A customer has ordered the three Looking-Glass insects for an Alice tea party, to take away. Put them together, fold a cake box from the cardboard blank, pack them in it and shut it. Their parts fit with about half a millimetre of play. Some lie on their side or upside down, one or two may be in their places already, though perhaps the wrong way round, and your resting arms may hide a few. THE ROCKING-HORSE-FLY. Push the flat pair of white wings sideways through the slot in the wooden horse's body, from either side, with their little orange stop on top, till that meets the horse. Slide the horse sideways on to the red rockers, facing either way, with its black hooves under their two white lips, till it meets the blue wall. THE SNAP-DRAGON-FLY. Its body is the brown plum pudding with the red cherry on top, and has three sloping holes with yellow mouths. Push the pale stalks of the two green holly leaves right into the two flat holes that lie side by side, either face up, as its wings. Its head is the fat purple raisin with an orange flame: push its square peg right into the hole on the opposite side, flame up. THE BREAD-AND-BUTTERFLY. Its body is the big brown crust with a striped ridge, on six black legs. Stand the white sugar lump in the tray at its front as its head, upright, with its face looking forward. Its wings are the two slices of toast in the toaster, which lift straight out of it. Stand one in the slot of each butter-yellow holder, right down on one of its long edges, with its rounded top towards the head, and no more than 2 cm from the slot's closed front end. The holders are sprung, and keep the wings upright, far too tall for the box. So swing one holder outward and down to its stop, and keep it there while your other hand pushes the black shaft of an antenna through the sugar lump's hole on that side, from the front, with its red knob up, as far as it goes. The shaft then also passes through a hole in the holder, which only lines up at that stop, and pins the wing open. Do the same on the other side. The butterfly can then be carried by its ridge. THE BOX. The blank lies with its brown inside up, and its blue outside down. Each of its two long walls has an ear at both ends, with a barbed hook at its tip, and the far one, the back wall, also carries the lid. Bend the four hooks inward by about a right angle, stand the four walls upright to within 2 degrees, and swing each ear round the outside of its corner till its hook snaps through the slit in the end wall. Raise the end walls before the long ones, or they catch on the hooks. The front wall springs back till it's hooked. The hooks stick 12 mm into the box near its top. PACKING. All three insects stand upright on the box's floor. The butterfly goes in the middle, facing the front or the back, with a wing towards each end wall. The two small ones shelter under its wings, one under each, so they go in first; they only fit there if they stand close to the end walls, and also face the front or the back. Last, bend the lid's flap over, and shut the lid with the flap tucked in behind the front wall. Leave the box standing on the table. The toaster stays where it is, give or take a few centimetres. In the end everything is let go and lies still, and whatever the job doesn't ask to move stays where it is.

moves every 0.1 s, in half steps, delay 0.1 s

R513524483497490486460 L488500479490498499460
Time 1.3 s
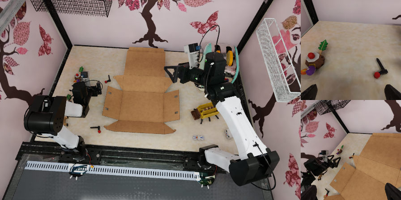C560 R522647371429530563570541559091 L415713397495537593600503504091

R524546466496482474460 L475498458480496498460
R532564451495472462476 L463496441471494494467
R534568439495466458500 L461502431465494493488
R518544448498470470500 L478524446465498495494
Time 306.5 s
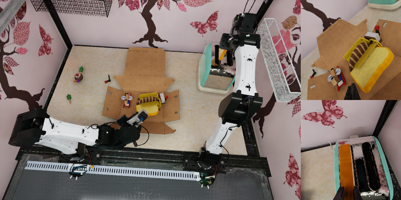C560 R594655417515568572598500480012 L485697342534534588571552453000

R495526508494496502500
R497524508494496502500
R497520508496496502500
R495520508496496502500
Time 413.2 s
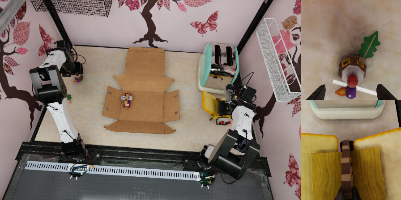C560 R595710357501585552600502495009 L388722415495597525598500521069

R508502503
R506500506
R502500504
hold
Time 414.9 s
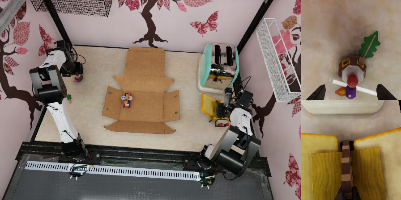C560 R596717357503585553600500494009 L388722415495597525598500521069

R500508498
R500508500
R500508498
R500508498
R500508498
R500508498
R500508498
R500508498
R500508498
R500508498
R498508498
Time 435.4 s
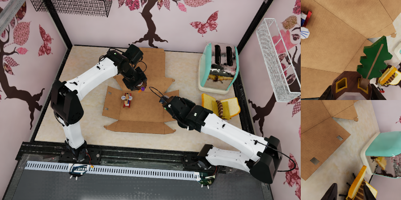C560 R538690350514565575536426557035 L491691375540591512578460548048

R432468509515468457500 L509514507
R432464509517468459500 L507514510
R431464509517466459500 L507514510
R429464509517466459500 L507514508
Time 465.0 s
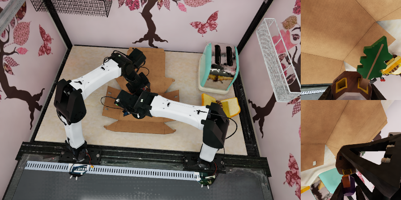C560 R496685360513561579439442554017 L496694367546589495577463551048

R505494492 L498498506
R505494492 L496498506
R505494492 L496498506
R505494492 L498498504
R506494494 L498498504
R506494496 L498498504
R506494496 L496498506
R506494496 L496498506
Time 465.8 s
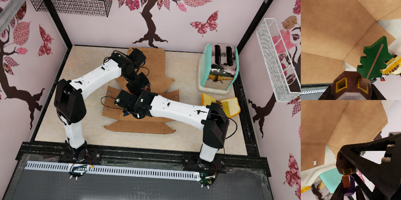C560 R496685359513561578439443555017 L496694367546589494577463551048

R506496496 L496498506
R506496496 L498498504
R506496496 L498498504
R506494496 L498498506
R506496496 L496498506
R506496496 L496498506
R504496496 L496498506
R504496498 L496498506
R504496498 L498498504
R504498496 L498498504
R504496498 L498498504
R504496498 L496498506
R504496498 L496498506
R504496496 L496498506
R504496496 L496498504
R505492492 L496498504
R507486485498500498500 L498498504
R508474475 L498498504
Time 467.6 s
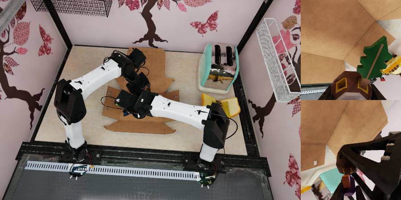C560 R496684359513561578439443555017 L496694367546589494577463551048

R508466467 L498498504
R509460459 L498498504
R509456455 L498498504
R510470467 L500498504
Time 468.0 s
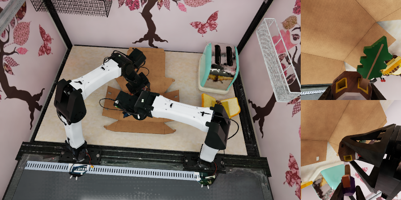C560 R497679354512562577439443555017 L495694368545589495578463551048

R511482481 L500498504
R510496493 L500496502
R504498498 L500496502
hold
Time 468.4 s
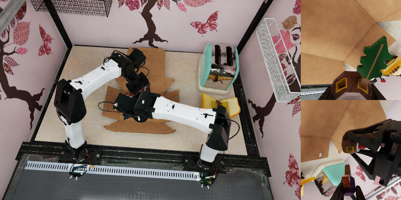C560 R498676351513563577439444556017 L495694368545589495578464551048

R498496500
R498496500 L502496502
R498496500
R496496500 L502496502
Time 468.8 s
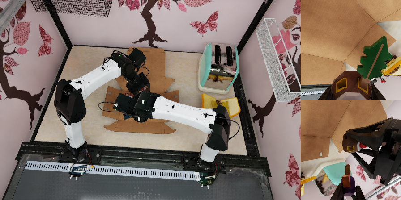C560 R498676351513563577439444556017 L495694368545589495578464551048

R496498500 L500496502
R496498500 L500496502
L500496502
L502496502
R502506494503508512500 L502496502
R507514487504518524500
R513520483505526536500
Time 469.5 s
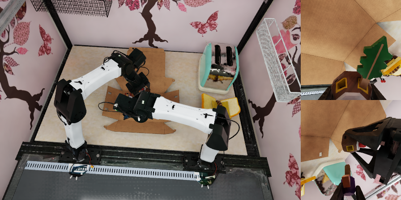C560 R498676351513562577441442557017 L495694368545589495578463551048

R519528481505530542500
R517530483505534546500
R515530483506534548500
R513530483506536550500
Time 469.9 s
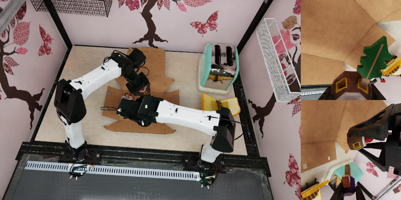C560 R501679348513563577461432562017 L495694368545589495578463551048

R513530483506536550500
R513530483506536550500
R513530481506536552500
R515532481506534552500
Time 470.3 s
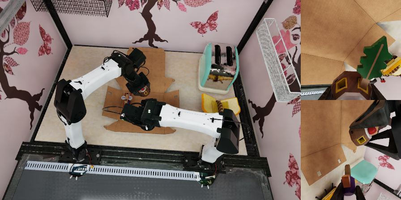C560 R504682345512563577487424564017 L495694368545589495578463551048

R513532481504534552500
R513530483504536552500
R511530483504536552500
R513534481504536550500
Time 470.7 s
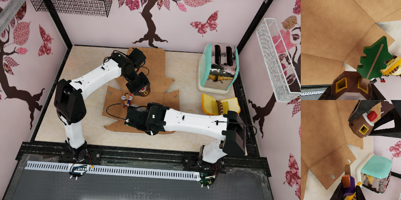C560 R507685342510563577515422561017 L495694368545589496578463551048

R513534481504536550500
R513532481504536550500
R513532483504536552500
R515532483506536552500
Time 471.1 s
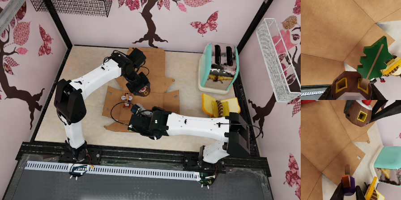C560 R509689339509563577542427554017 L495694368545589496578463551048

R517532483506536552500
R515532483506536550500
R515530483506538550500
R515530485506538550500 L510518499509510509500
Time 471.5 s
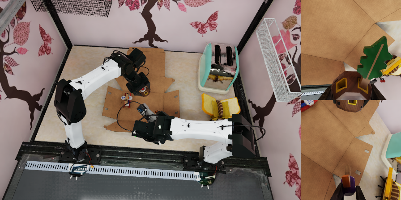C560 R511693336507563577566439544017 L495694368545589496578463551048

R519530485506538550500 L520534496518520521500
R521528484508538550500 L530550496524528528500
R519528485508538550500 L534568493525532536500
R519528487508538550500 L526576498525530540500
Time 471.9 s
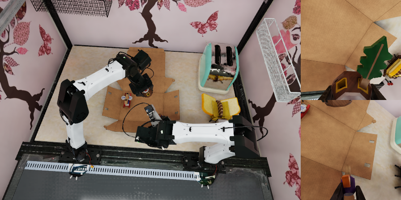C560 R514697333506563578584455530017 L499696367539592500585464540048

R521528486508538548500 L520574504527530540500
R521528486508538548500 L518570505529530540500
R521528486510538547500 L518568505531530540500
R523528486510538547500 L520568504531530542500
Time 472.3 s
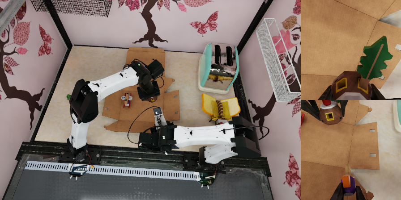C560 R516700330505562578596476514017 L505706366523597507595476521048

R525528488509538545500 L521568506531530542500
R519518493507528534500 L509552509524522530500
R516512499505518520500 L501548510520516527500
R512506503505510510500 L497544510518514525500
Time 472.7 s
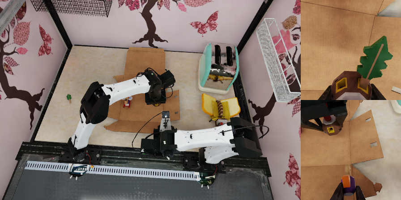C560 R518703328504561579600496498017 L510714365511598517599489503048

R512508503504506502500 L499550508516512525500
R512508503506502498500 L498546504510508521500
R510508503506502496500 L496540502507506516500
R510508503504500494500 L494532504505502510500
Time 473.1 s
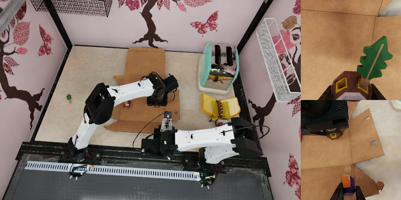C560 R518703328503561579600501495017 L511718365505597522600496497048

R512508503504500494500 L492532505505500508500
R512508503504500494500 L488538501503500510500
R510508503504500494500 L484546497501500512500
R510508503504500494500 L482550495499500512500
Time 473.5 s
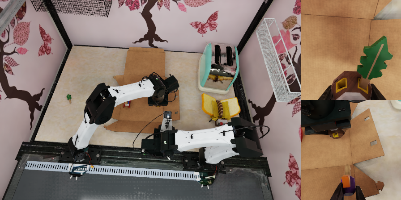C560 R518703328503561579600502494017 L512719367506597525600495496048

R512508503504500494500 L484548495499500512500
R512508503504500494500 L484544495499500512500
R510508503504500494500 L484538495499500512500
R510508503504500494500 L481538493499500512500
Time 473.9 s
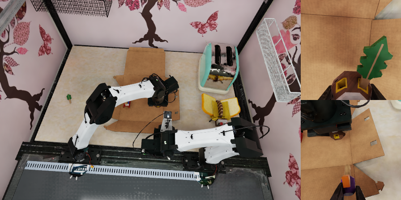C560 R518703328503561579600502494017 L512720367506597525600494496048

R510508503504500494500 L479536494499500514500
R510508503504500494500 L479536494499500514500
R512508503504500494500 L479534494499500514500
R510508503504500494500 L479534494497500514500
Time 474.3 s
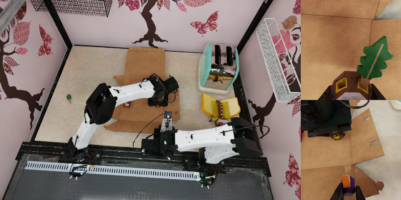C560 R518703328504561579600501494017 L512721367506597525600494496048

R506506502 L479534494497500512500
R504504502 L481534493497500512500
R504504502 L481534491497500512500
R504504502 L481534491497500512500
R504504502 L479534494497500512500
R504504502 L481534493497500512500
R504504502 L481534491497500512500
R504504502 L481534493497498512500
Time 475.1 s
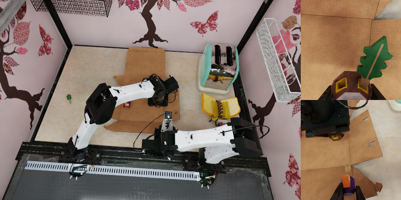C560 R519703328504560580600500494017 L512721367506597525600495496048

R502504500 L481534493497498512500
L481534493497498512500
L481534493497498512500
L481534493497498512500
